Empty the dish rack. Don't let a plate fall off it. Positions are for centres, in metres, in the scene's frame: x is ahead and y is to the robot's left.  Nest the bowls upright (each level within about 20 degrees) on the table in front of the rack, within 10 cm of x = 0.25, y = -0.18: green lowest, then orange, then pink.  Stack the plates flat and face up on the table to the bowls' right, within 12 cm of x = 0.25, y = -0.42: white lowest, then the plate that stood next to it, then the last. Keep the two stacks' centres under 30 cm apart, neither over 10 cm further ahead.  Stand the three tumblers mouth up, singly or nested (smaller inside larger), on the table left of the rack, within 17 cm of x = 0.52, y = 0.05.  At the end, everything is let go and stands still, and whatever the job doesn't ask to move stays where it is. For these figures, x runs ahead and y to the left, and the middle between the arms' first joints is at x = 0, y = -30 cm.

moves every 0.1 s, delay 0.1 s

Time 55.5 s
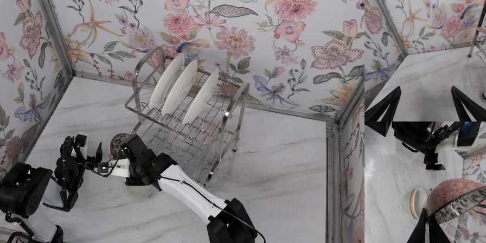C553 R456754396458579544497450587006 L416771434512516598597518486094

R521540497494487464495
R522540495493487464495
R523540494493488464495
R524539494493488463495
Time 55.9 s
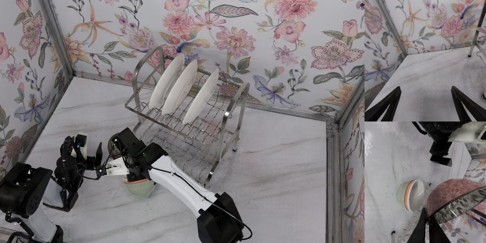C553 R458756400474587543474451583006 L416771434512516598597518486094

R524539494493488464495
R525539495493488464495
R525543492493491468495
R524545491492493471495
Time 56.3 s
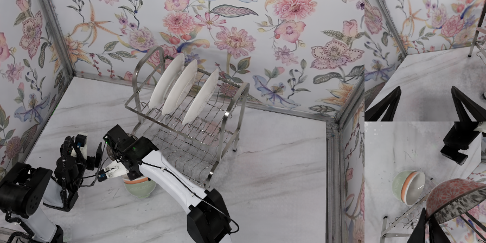C553 R460758402490590543454457578006 L416771434512516598597518486094

R521547489492496477495
R518547490492498481495
R515545489492499485495
R514543489492500487495
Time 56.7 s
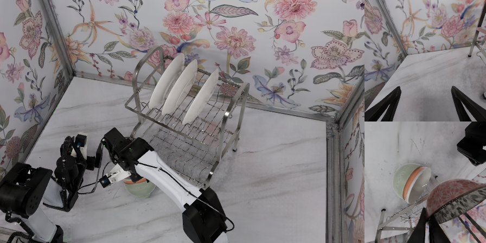C553 R463763402498590543446463576006 L416771434512516598597518486094

R512542489492500488495
R511540490493501489495
R511540490493501490495
R511541490493501490495
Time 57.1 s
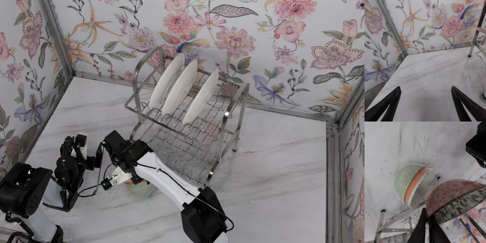C553 R463766402498591542445464576006 L416771434512516598597518486094

R511540489493501490495
R511536490493501490495
R511533489494501491495
R512531489493501490495
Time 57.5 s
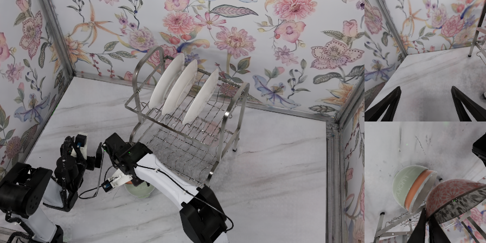C553 R463769403498591542445464575006 L416771434512516598597518486094

R512531488493501490495
R512528488493501490495
R512527488493501490495
R512527488493501491495
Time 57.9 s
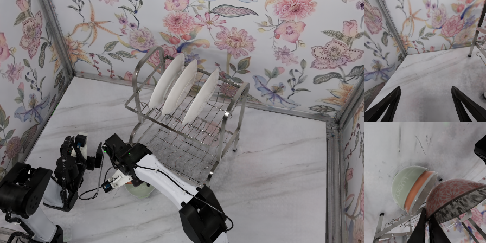C553 R463770402500591542445465575006 L416771434512516598597518486094

R511524490493501492495
R509516493495502494495
R506507495497502497495
R504502497
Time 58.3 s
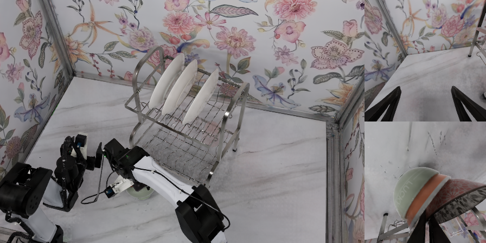C553 R465776400506592538443472577006 L416771434512516598597518486094

R502501497
R502500498
R501500498
hold
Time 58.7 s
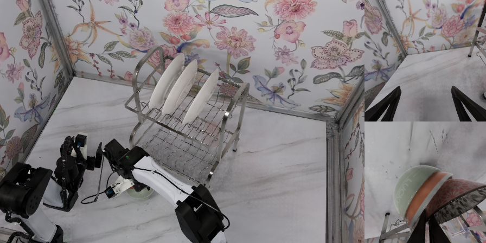C553 R466776400506593537444472578006 L416771434512516598597518486094

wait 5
R501501499
R500502499
R500505499
R500508499
R501510499
R501511498
R502510497
R502510496
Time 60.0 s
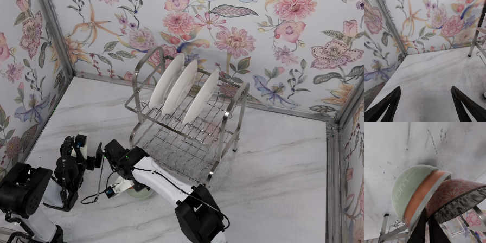C553 R465777401506592539444470578006 L416771434512516598597518486094

R502509496498499499514
R502509495497499499512
R503509495497499498510
R503508494497499498500
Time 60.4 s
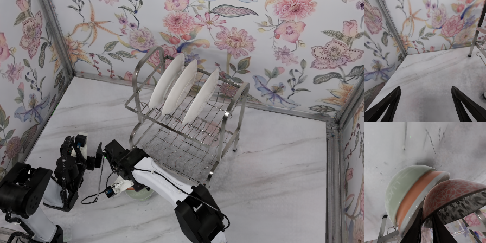C553 R465777401506592540444470578017 L416771434512516598597518486094

R502506496
R501505497
R499495497
R499488497
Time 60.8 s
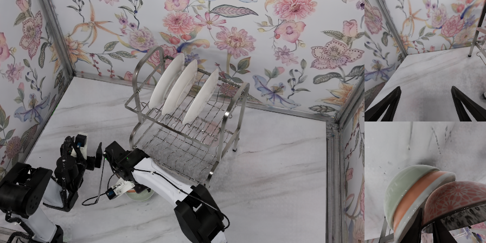C553 R466779400507592538444472578017 L416771434512516598597518486094

R503479493500501503500
R506469491502503505500
R515465486505507510500
R524463482507511514500
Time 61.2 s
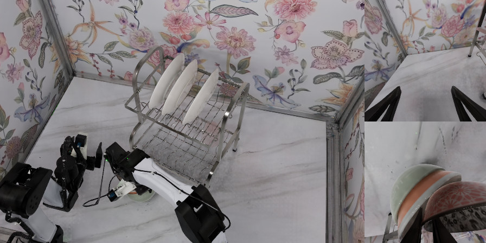C553 R469777396509593535445475580017 L416771434512516598597518486094

R530465481510514518500
R528467487512517521505
R513472500512514519500
R512473505513515520500
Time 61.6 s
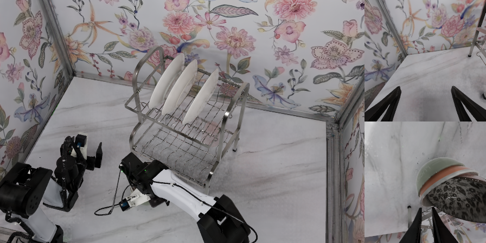C553 R482772383505593535456471585021 L416771434512516598597518486094

R514475505514515521500
R512478504512513517500
R513472504514514519500
R513470504515515521500
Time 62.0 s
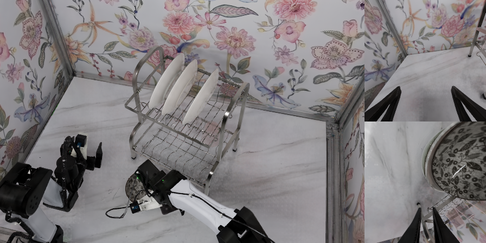C553 R489770380500592540468462587021 L416771434512516598597518486094

R513477504512513518500
R516473503513514519506
R515472503514515521506
R512477504512513517500
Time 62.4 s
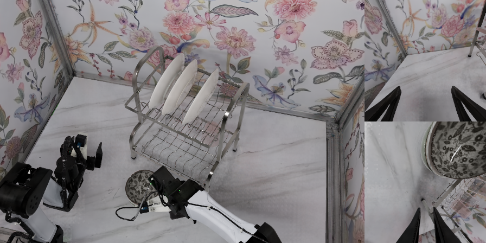C553 R498768374496589545483455588026 L416771434512516598597518486094

R515473503513514519500
R517473502513515520500
R515478502511513517500
R516473501513514518500 L503493498500502500500
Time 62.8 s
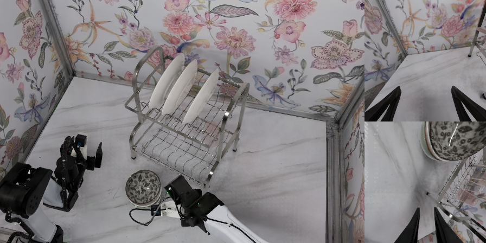C553 R507766369492586550498450586026 L416771434512516598597518486094

R518474499513515519500 L506487495500504500500
R515479501511513516500 L506487495500504500500
R517475501512514517506 L512480492498508500490
R519475499511514518506 L518478489495512501490
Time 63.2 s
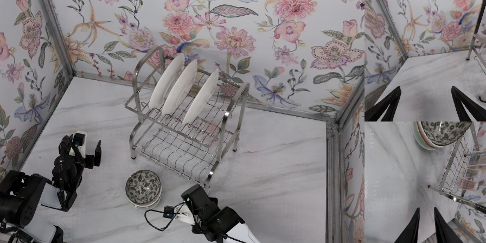C553 R513763365489582556513445582029 L416766433513514598597517485089

R518480499510513515500 L518479490496512501495
R520478499510514516500 L521476490496514501493
R520479500510514517500 L523483489492515502493
R518482502509513515500 L520488489492513502500
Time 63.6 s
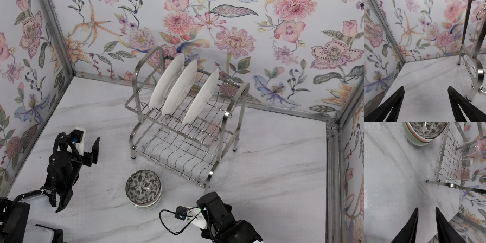C553 R522760361487577562530443576032 L420756430523513596596516475078

R518484505510513516500 L522478488494514502494
R518481508512514518500 L523479487493516502494
R516482511511513516500 L520483488493514502500
R515479513513513518500 L521476487494515501493
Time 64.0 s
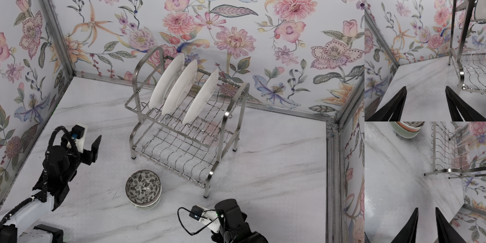C553 R531761359489574567547445569032 L425746427534514593592515464072

R515477515514513519500 L522475485494515502493
R513477516514512517500 L519479486495513502500
R513474518516512518500 L520473484496514501493
R514472519518512518500 L521473483495515501493
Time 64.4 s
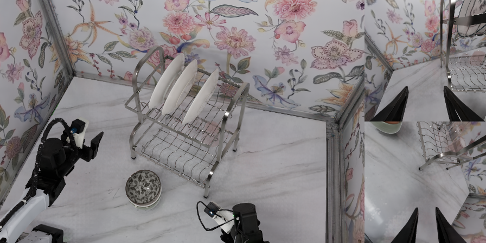C553 R537762358490571569562450561032 L429738424543517589588515454062

R513472519518511516500 L519477485496514501500
R515470519519511516500 L520470483497515501493
R516469520520511516500 L521469481497516501493
R516469519519510513500 L519473483497514501500
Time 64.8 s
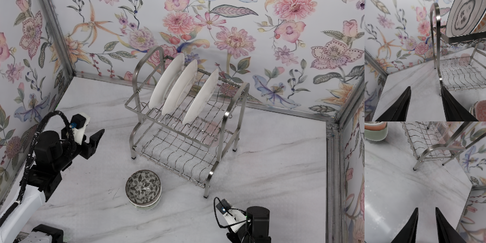C553 R544763359492567574578458546032 L434729421553520583582513444053

R517468519520510513500 L520469482498514500494
R519468519520510514500 L521471481496515500494
R518469518519509511500 L518476484496513501500
R520468518520510511500 L519472483497514501493
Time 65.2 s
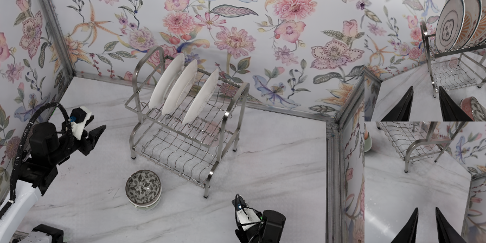C553 R551763360496562579590467530032 L439718417562519576575513436047

R520467518520510511500 L520472482496516501493
R520468517519510509500 L518478483496514501500
R525468516519511509500 L523475486497515500493
R528469517519512510500 L529476487496516501493
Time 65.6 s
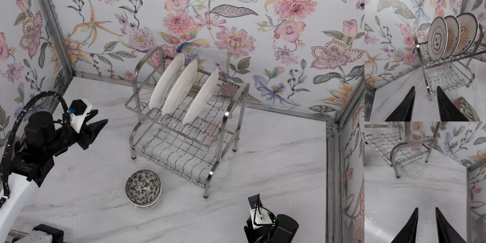C553 R556761361498556583596477518032 L443709414570520569568512428037

R533471516519515511500 L538479497496516501500
R532471516518514510500 L540483503497515500500
R526469515518511507500 L536491505497513500500
R523468514517509504500 L530495507498510500500
